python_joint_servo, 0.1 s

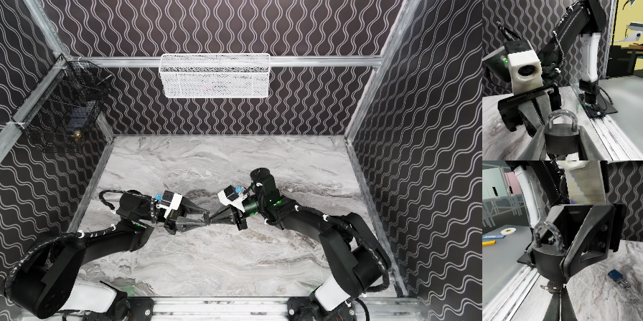R joints 33 91 47 17 -76 -21, 207 19 210, -33 94 -10, 94 33 -7, 2. L joints -23 82 27 70 77 -10, 195 43 246, -18 -98 6, -98 17 -6, 32. Camera -121 -66 892, 63 0 -78, 0 -100 0
right.servo_j([0.572, 1.582, 0.828, 0.302, -1.320, -0.375])
right.gripper.move(0.002)
left.servo_j([-0.407, 1.435, 0.471, 1.220, 1.346, -0.180])
left.gripper.move(0.032)

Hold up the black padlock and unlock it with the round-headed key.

right.servo_j([0.507, 1.593, 0.800, 0.107, -1.339, -0.581])
right.gripper.move(0.000)
left.gripper.move(0.000)
